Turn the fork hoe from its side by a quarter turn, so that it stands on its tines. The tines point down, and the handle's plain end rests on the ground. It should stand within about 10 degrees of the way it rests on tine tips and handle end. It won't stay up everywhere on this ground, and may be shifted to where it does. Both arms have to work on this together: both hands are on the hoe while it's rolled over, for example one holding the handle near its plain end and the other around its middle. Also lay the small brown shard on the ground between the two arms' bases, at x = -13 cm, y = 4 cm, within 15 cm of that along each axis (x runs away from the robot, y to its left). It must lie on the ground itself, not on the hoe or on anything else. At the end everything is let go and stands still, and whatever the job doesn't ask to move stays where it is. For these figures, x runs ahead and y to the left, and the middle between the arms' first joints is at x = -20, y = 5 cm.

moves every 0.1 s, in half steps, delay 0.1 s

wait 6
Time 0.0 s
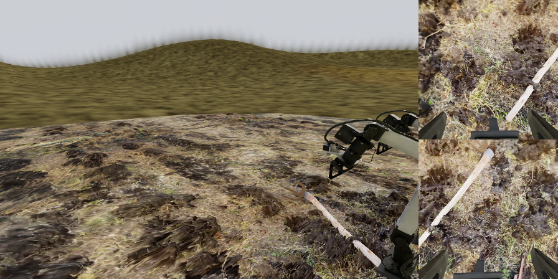C512 R766593611471588538579500562092 L643592505470588538577498564092

R484526505499506505482 L515524505498506497495
R470550508499510510482 L530550512496512493495
R463570508497516515490 L545564518495516491494
R475544496498516513500 L536540514498514497494
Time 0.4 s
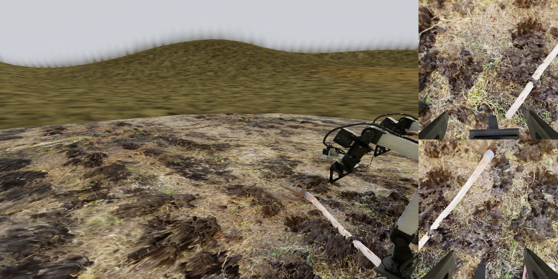C512 R763600613469587539580501560075 L645598506475590536579497562087

R476540495497518515500 L535536512499514498494
R469542502501520518500 L537544516500514496494
R463558503498522520500 L547560517496518493494
R476544498495518515500 L536540514500512496494
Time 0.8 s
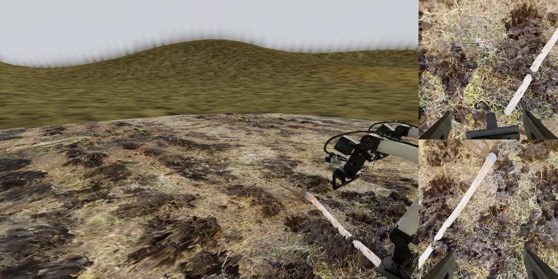C512 R757609615466585541583507555074 L651607508481592535584496555078

R476544498495520515500 L536540514500512496495
R468546505498520517500 L540544516501514495500
R461560504497522518500 L548560519498516492500
R477544500496518514500 L536542514498512492500
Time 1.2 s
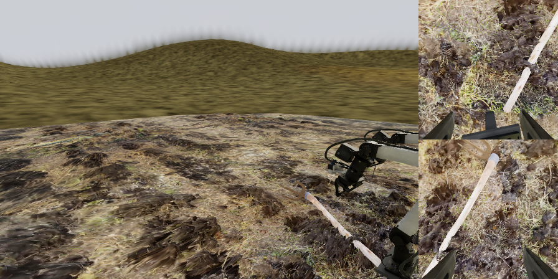C512 R751619616462582543586514549074 L657617510487593533588495548073

R475546501496520514500 L537540516499510491500
R467554507497520515500 L539546519500512493500
R463570508496522516500 L551562521498516489500
R477558504492518509500 L539542515499512491500
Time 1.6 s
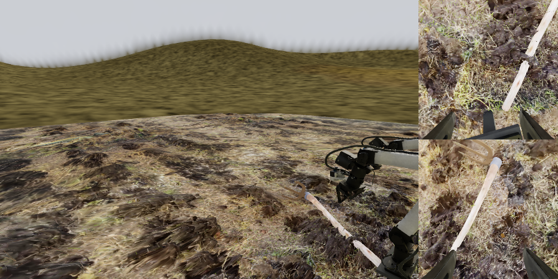C512 R745627617458578547588521543074 L663626512493595531591494541073

R478560501492520509500 L539540515501510490500
R468558509495520515500 L543548522501512490500
R461572509493522516500 L554562522498516485500
R479562503492518509500 L541544515499512487500
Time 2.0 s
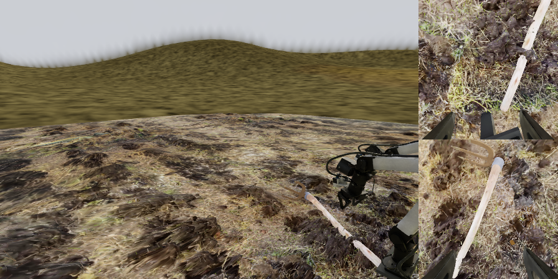C512 R739637619456576549589528536074 L668635514498596529594492534073

R478560501493520511500 L541546515496510486500
R470558508496520514500 L546552520499514487500
R463574508495522515500 L556568521495516484500
R480562502492518509500 L545548513496510486500
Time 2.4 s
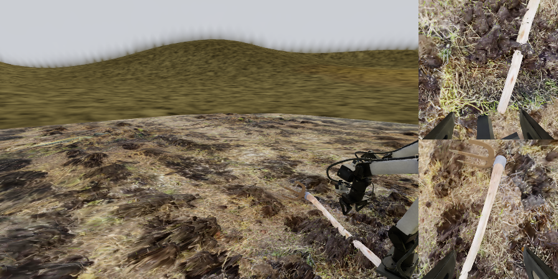C512 R733646621454573552589535530074 L674644517504596526596489527073

R481562504492518509500 L543548514496510486500
R471560510496520514500 L543552519499512487500
R464576509494520513500 L554568517495514484500
R484564500492516507500 L544550509495510487500
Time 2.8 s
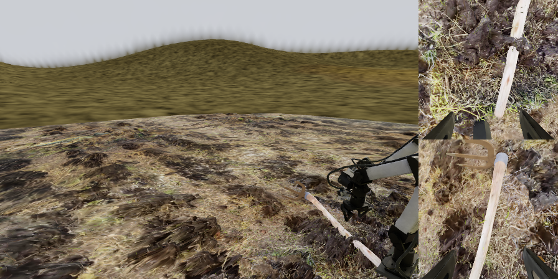C512 R727656623453570554588541523074 L679654519510597523597485520073

R485562502492516507500 L543548510496508489500
R475560508497518511500 L543554514498510489500
R467578507495518512500 L550570515496512486500
R481560504494514506500 L541550504495508487500
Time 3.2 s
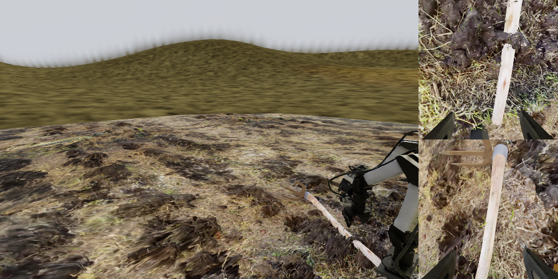C512 R722667624453568556587546517074 L685664521514597521597483514073

R481556507495514507500 L542550505495506487500
R470552515500514512500 L543554514497508488500
R464564514500514512500 L548566511495508487500
R470550513498512508500 L539552500493506488500
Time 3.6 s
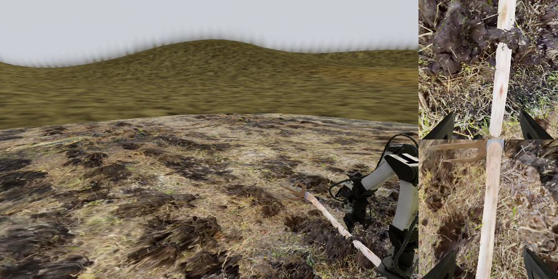C512 R719679624454568557586549512074 L690674523518597518597480509073

R470532515499512510500 L536542502496504489500
R465520520503512512500 L532536507498504489500
R467522519503510512500 L533534504497504490500
R473524513502510508500 L529530502497504490500
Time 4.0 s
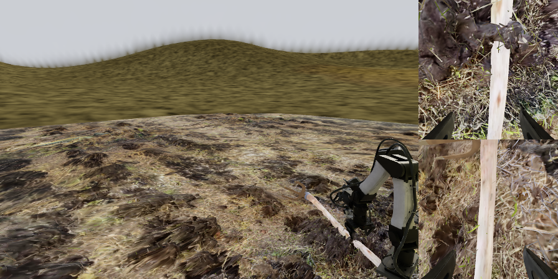C512 R716687625454567558585552507074 L694681524521597515597478507073

R478518513502508508500 L525524504498504492500
R478510513502508508500 L524520502498502492500
R480506514502508508500 L523518503498502492500
R479506512502506508500 L521516504499502491500
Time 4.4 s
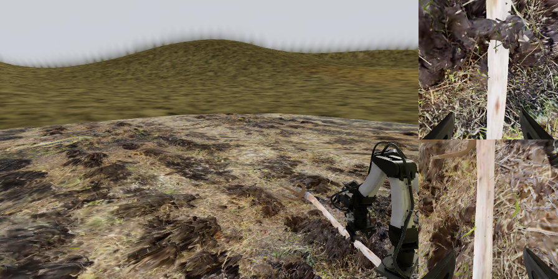C512 R714692625454567559585553505074 L696686524523597513597477505073

R479506512502506508500 L521516504499502491500
R479508512501506506500 L523514503499502491500
R481504511503506505500 L520510502499502494500
R483498510503504505500 L517504502499502494500
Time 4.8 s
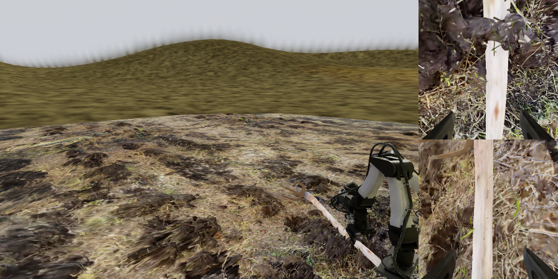C512 R713694626455567559584554504074 L697688525524596513597475504073

R486494508503504505500 L515502503500500493500
R487492510503504505500 L514500504501500495500
R487492510503504505500 L514500504
R487492510503502505500 L513500502
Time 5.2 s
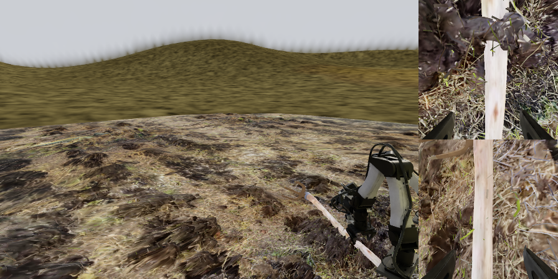C512 R713695626455567559584554503074 L697689525524596512597475504073

R487492510503502505500 L512500500
R490496506 L513500502
R491498505 L512500500
R491498505 L513500502
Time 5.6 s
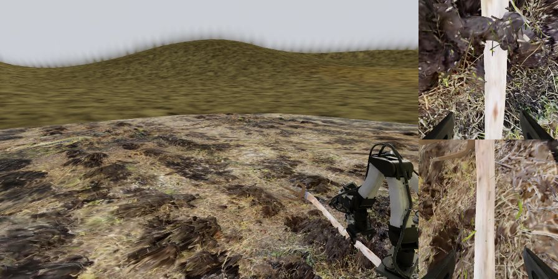C512 R712694626454566560583555503074 L697689525524596512597475504073

R491496505 L513500502
R491496505 L513500502
R493496504 L513500502
R495498503 L513500502
R495498503 L510500501
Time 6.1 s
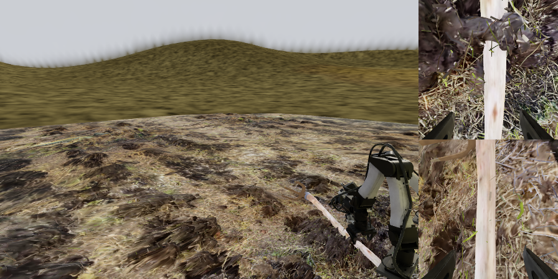C512 R712694626454565560583555503074 L698689525524596513597475504073

R495498503 L507500500
R495498503
R495498503
R495498503
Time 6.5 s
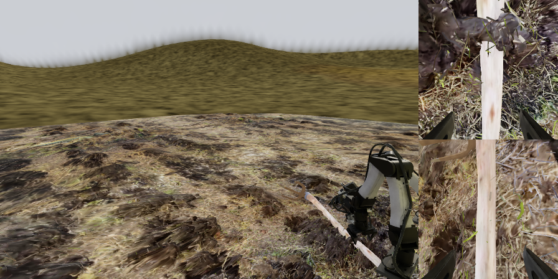C512 R712694626454565560583556503074 L699688525526596513596473504073

R495498503
R497498502
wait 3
R483522510 L509524499
R470540515 L519542501497500499500
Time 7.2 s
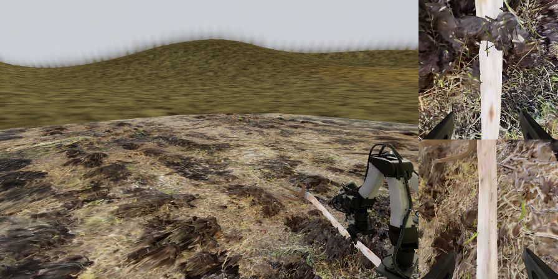C512 R711694627454565561583556503074 L699689525526596513596473504073

R473542513 L519544489493498500500
R478536510497500499500 L515540487493498500500
R480528514 L510534497
R480526514 L508532498
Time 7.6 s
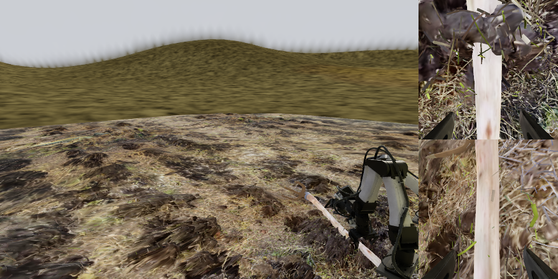C512 R706700630454564561583556503074 L702696525527596512596473503073

R486528508 L506528494
R491526505 L505522497
R495518503 L502516496
R496516500498500497478 L500514496498498501495
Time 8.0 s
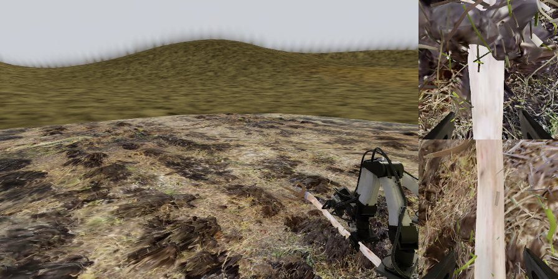C512 R703704632453564561582557503074 L704700525527596512596472504073

R496516500498500497477 L501514497499498503495
R494520501498500497489 L501516497498498501494
R495522503 L501518495498500501494
R498518501 L500514496498500501494
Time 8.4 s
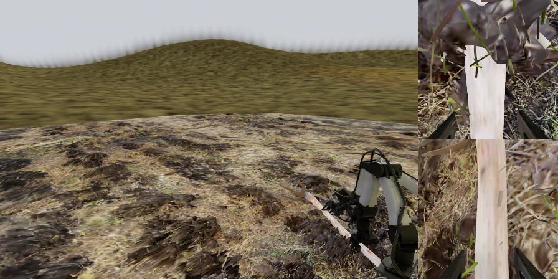C512 R701706633453564561582557503052 L704703525527596512596472504065

R502512499 L499508498499500503494
R507514496 L499502498499500503494
R507514496 L498500501501498502494
R507512496 L496500500501498502495
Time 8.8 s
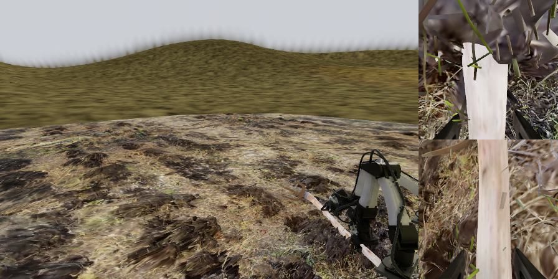C512 R700706633453564561582557503052 L705704525527596511596472504056

R507512496 L496500500
R508514493 L496502498
R508514493 L496500498
R508512493 L496502498
R508514493 L496502498
R508512493 L496500498
R508514493 L496500498
R508514493 L496500498
R509512495 L496500498
R508512493 L496500498
R508512493 L496500500
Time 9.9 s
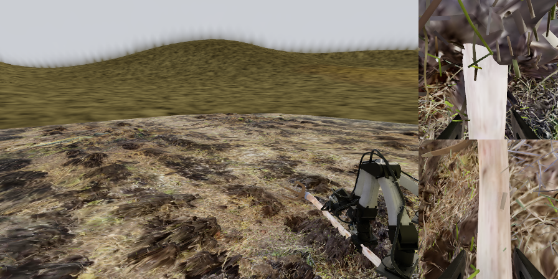C512 R700706633453564561582557503052 L705704525527595512596472504053

R508514493 L496500500
R508512493 L496500500
R508514493 L496500500
R508512493 L496500500
R508514493 L497500502
R508512493 L497500502
R508514493 L497500502
R508514493 L497500502
R508514493 L497500502
R508512493 L497500502
R508512493496498498460 L497500502499500503495
R506512494496498498460 L497500502499500503495
R501504495498498501466 L498500501500500500494
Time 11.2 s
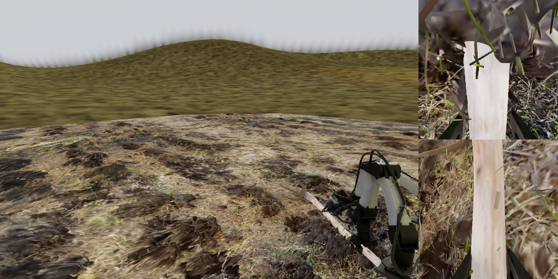C512 R701707633455564562583556502035 L704704525527596512596473505050

R501506495497496499465 L499498503500500500494
R500506493497496499465 L499498503500500500494
R500506493 L499500503500500500494
R499506494 L499498503500500500494
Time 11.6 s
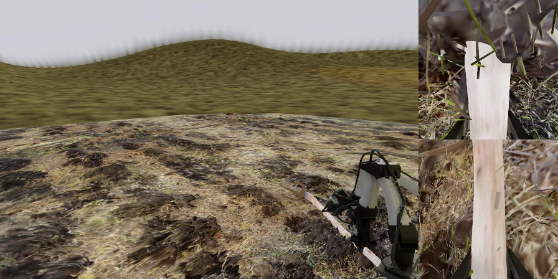C512 R701707633455564562583556502035 L704704525526596512596473505041

R500506496 L499498503500500500494
R500504496 L499500503500500500494
R500506493 L499498503500500500494
R499506494 L499498503500500500495
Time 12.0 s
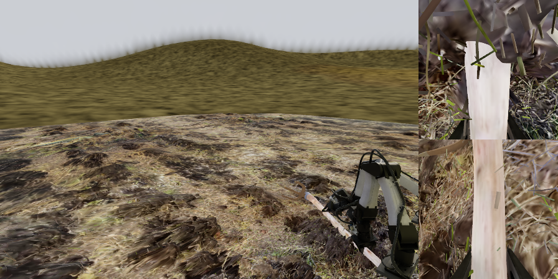C512 R701707633455564562583556502035 L704704525526596512596473505036

R501506495 L499500503500500500495
R491480508502498508490 L500494504501500497507
R479454519508500514490 L502488508
R478448522511500515490 L503486510502500496500
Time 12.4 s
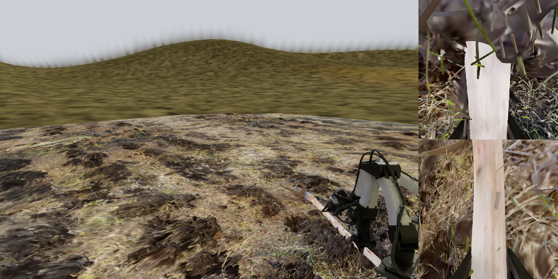C512 R701707633455564562583556502035 L704704525526596512596473505036

R474426522510498501490 L512462514502498480500
R467406524509494488490 L522436515503496466500
R475396528515490482490 L555436519507490457500
R481396532522484482490 L588450521510484453500
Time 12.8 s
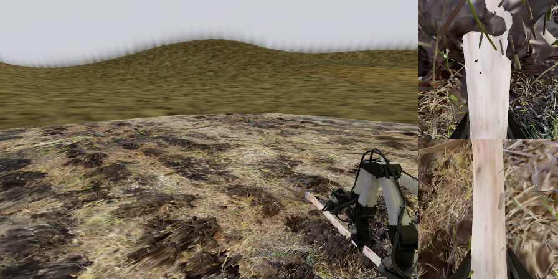C512 R701705633458569560586551501035 L704701525530595511595470505036

R489406529524480486490 L609464520509480456500
R489406529524476486490 L621464522507480457500
R490408527523474489490 L624464523505480458500
R487410521523472491490 L625466520504482459500
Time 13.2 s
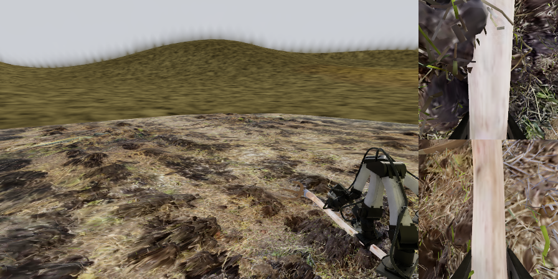C512 R704702636464572559592539508035 L715699528538590521590459513036

R487414517521470492490 L625468520502484460500
R485416513520470495490 L622472519500484461500
R481418511519468496490 L620472520500486463500
R480420509517468497490 L617474522501486465500
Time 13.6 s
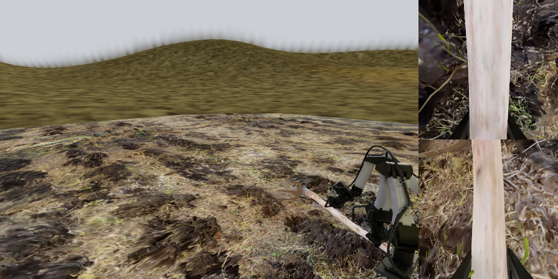C512 R708699639466572560594529518035 L729698532543585531584450520036

R477420509517466497490 L618472528501486465500
R477422509517464497490 L622472531501486465500
R474422511517464497490 L620470539501486465500
R468420512517462497490 L618468545502486467500
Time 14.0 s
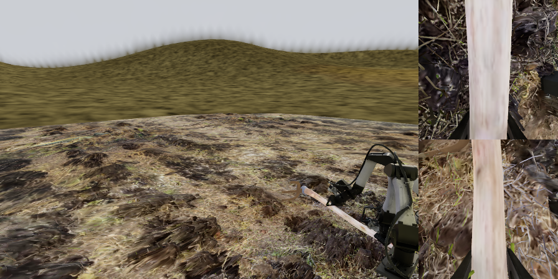C512 R712697641467573560594520527035 L742698537545580539578443525036

R461414516519462496490 L613466555503484468500
R455406522520460495490 L609462564506484466500
R445396525525460495490 L603458574509482467500
R437388527529458495490 L599456583511480468500
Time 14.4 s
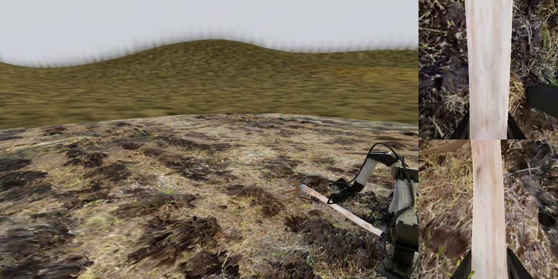C512 R714695645467573560593513535035 L753698544546576546573438529036

R423376519535456489490 L586458584515478470500
R409366511542456485490 L573462582517476474500
R408374500539460491490 L553462564515480478500
R411388494531464498490 L537464548511486482500
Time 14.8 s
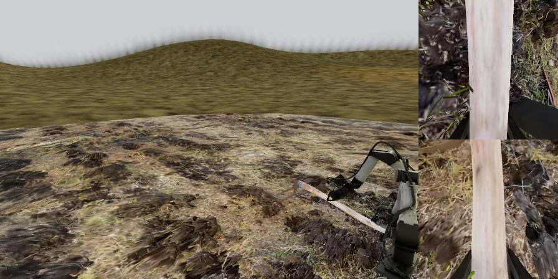C512 R715690650471572562590500543035 L763697552547569554566431531035

R399380473536466495490 L520466530513488486500
R400384475533468497490 L520466530511490487500
R404388477530468499490 L520466526509492488500
R395382466535468496490 L511468519513490490500
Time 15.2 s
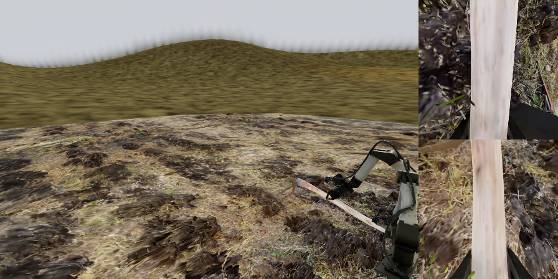C512 R713687649475569568589489544035 L763698553546568558564430532035

R400388468528468500490 L514468520512492489500
R405394472524468502490 L514468520510494490500
R397384462530468496490 L512466516514494492500
R400390463526468501490 L512466516514494492500
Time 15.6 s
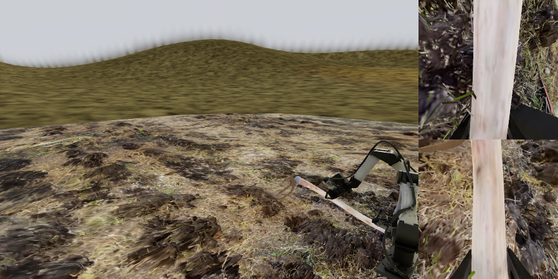C512 R711683647479566572588480544035 L762698553544567560563429533034

R403394468524470502490 L513468518512496493500
R397386458529470497490 L511468515513494495500
R399390461525470499490 L512468516512494493500
R404396466523470503490 L512470516510496494500
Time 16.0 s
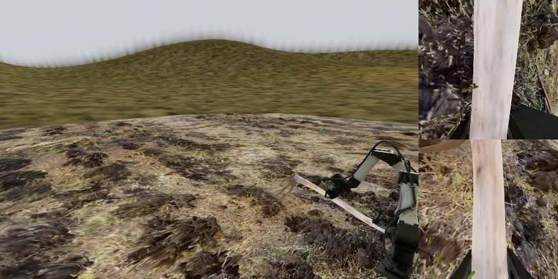C512 R708680645483562577586470542035 L761698552542565563563429531035

R401394453526470497490 L509472511511494496500
R405398456522470499490 L510472513511494496500
R397388442532472491490 L504474507512492497500
R406400450526472497490 L508476509510494497500
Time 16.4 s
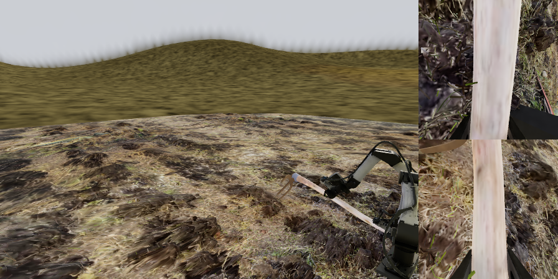C512 R705677642486557581582461541035 L760697552541563566563428530035

R409404442528476488490 L500480504509492499500
R412412436531480482490 L493482500511490503507
R413420430536482474490 L485486495512486505500
R416432426538484469490 L482492492511484507500
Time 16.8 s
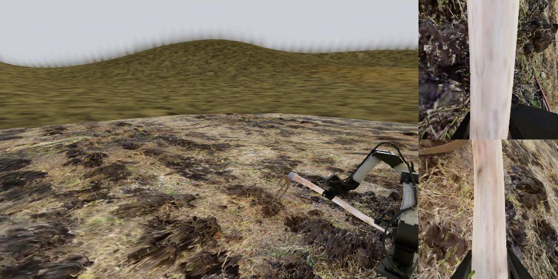C512 R698672635488549586575447541035 L760696550539561569563428529033

R419448424538486466490 L481496490509484508500
R422466421535486466490 L480500489508484507507
R425482419532486463490 L480500486507484505500
R430498418529486462490 L479500484507484505507
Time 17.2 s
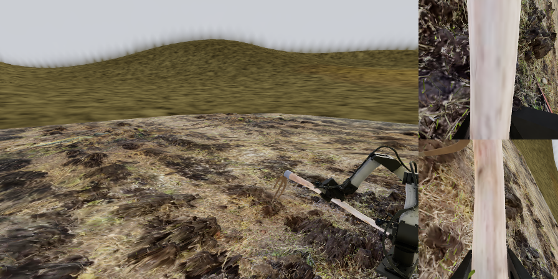C512 R688666626494532595561426529035 L757696548532560574563428531030

R447506436517486474490 L485500490505488504500
R500500500500500500490 L500500500500500500500
R500500500500500500490 L500500500500500500500
hold
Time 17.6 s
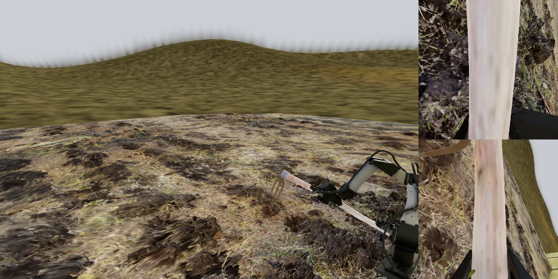C512 R683664621496522597552417521035 L755695546528558576562428532030

R497502495
R496502498
R483510480503494494490 L496500498501498502500
R471516461505490485490 L493500492501494502500
R472516463505490485490 L492500493501494502500
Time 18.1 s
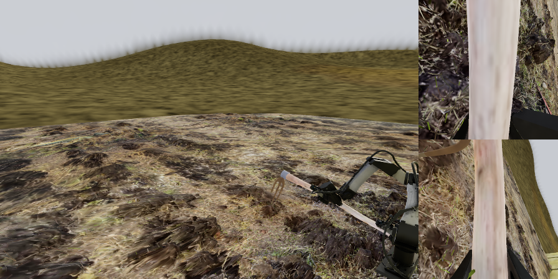C512 R683664621496521598551416520035 L755695546528558576562428532030

R468522456504488484490 L491500492502494503500
R466528450503484482490 L491502492502494503500
R462532446504482479490 L490502490503492505500
R468532449502484483490 L492502493503494505500
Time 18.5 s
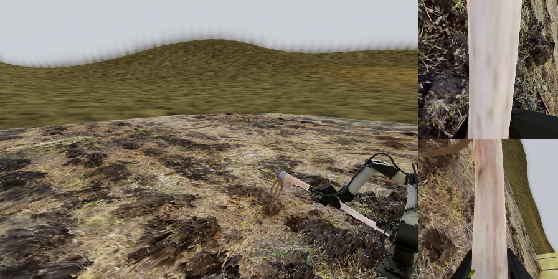C512 R680664618497516599546413515035 L754695545526558577561428534030

R470532448503484482490 L492502491503494505500
R469534446503484482490 L492500491503494505500
R471534445504484479490 L492500491501494506500
R473534446504484479490 L492500491501496506500
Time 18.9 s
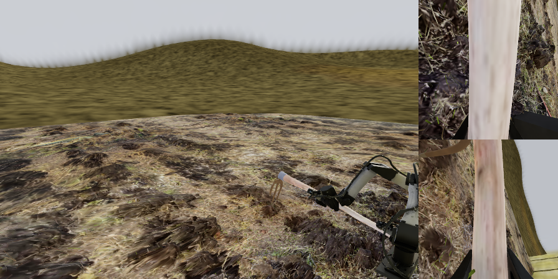C512 R678664616497511599542410511035 L753695544523557578560428535031

R473536446504484479490 L494498490502496503500
R473536446504486479490 L494498490502496503500
R475536445504486479490 L494498490502496503500
R480534449503486482490 L495498491
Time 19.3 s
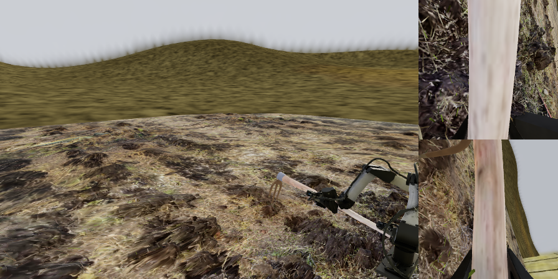C512 R676664614497507600538408508035 L752695544521557579560428536031

R483536454500486484490 L498498492
R484536456498486485490 L499498494
R485536458496486486490 L499498494
R485536458496486486490 L499498494
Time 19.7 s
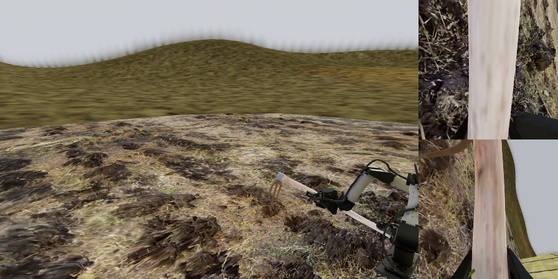C512 R675664613497506600536407506035 L752695543521557579560428536031

R485534458497486488490 L499498494
R486534460497486488490 L500498496
R487536461497486488490
R487536461497486488490
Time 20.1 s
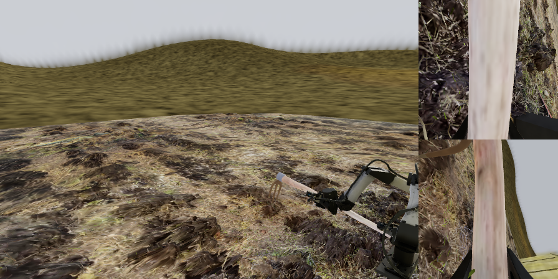C512 R675664613497506600536407506035 L752695543520557580560429536031

R487536461496486486490
R493532472496486489490 L501502502499500505500
R496526481494486490490 L503506501495500507500
R497526483494486490490 L504506502497502506500
R496526481495486491490 L505504504
